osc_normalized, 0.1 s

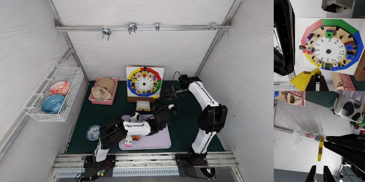R 338 -113 287, -7 96 -26, -95 -15 -27, 14. L 323 -85 245, 100 1 -2, -2 0 -100, 5. Camera -121 64 881, 64 -1 -77, -2 -100 0

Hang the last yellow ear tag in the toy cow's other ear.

[-0.002, 0.010, -0.005, -0.005, 0.014, 0.001, 0.68, 0.000, 0.000, 0.000, 0.000, 0.000, 0.000, 1.00]
